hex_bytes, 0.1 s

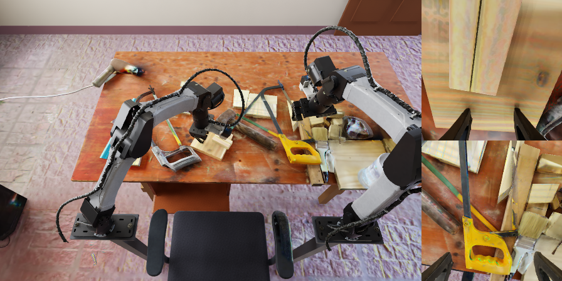R 326 694 535, -4 96 26, 98 -1 19, 89. L -37 826 539, 5 100 -1, -35 1 -94, 47. Camera 858, -1 85 53, 100 1 0

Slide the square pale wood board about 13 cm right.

82E79188280A7CE7D61988637F68068037FF833820
